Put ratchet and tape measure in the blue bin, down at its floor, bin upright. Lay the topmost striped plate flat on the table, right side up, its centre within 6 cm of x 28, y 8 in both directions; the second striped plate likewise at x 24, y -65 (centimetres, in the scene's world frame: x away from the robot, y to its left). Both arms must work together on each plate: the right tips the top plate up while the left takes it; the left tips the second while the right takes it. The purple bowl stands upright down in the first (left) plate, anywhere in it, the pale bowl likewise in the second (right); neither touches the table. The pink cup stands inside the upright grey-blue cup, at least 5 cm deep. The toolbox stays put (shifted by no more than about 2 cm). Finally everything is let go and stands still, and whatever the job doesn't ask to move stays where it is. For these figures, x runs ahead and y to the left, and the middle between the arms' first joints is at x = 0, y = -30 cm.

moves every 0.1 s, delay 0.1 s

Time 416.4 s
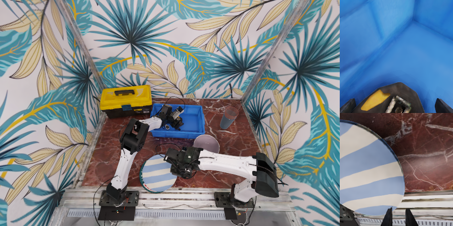C552 R514698303484599504596517479017 L522717404564563544557500418091

L500496500
L500497500
L500497500
L500497500
L500497500
L500497500
L500497500
L500497500
L500497500
L500497500
L500497500
L500497500
L500497500
L500497500
L500497500
L500497501
L500498501
L500498501
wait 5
R499509500 L499489500
R499519501 L498478499
R499525501 L496464497
R501528500 L494455496
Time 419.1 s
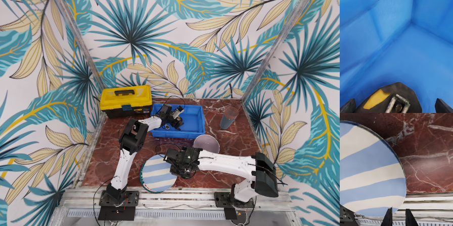C552 R514700303483598504596517479017 L522714403564563544557499418091

R500526500 L493453495500498500500
R499520501 L489460488497496500500
R500517501 L486468481494493500500
R500514501 L482475475491491500500
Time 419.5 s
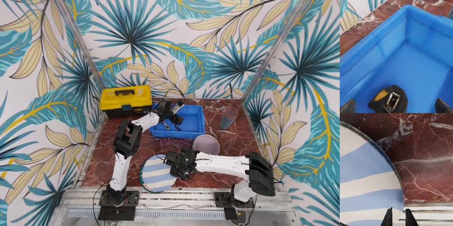C552 R514706303484599504596516479017 L521696401566560545557500418091

R501511500 L483492479490492501500
R503509500 L481504475488489501493
R503507500 L479513470486487500493
R504507499 L476515462484485500500
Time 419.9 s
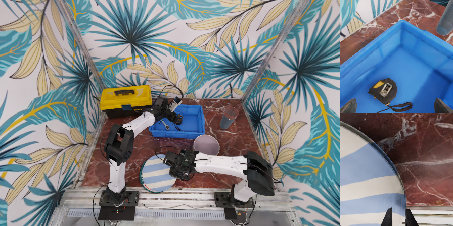C552 R513708303483598504596518479017 L516686393565560546561494421086

R504507499 L482509473489487500500
R505507499 L482504475490487499495
R504505499 L479507473489487498495
R502503500 L474512467486486498500
